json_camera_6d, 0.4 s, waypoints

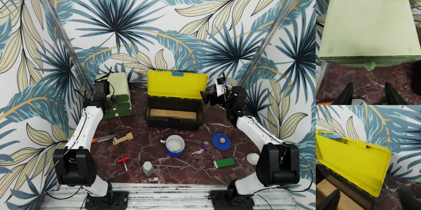R 283 -81 861, -43 -54 73, 90 -34 28, 89. L -265 -16 858, -12 -6 99, 98 -13 12, 46. Camera 904, 1 -61 -79
{"right": {"position": [0.283, -0.081, 0.861], "rotation": [-0.101, -0.773, -0.626, 0.899, -0.340, 0.275], "gripper": 0.089}, "left": {"position": [-0.265, -0.016, 0.858], "rotation": [-0.123, -0.990, -0.073, 0.985, -0.131, 0.116], "gripper": 0.046}}

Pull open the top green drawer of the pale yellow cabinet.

{"right": {"position": [0.283, -0.081, 0.861], "rotation": [-0.101, -0.773, -0.627, 0.899, -0.340, 0.275], "gripper": 0.089}, "left": {"position": [-0.269, -0.021, 0.910], "rotation": [-0.118, -0.990, -0.084, 0.986, -0.127, 0.110], "gripper": 0.046}}
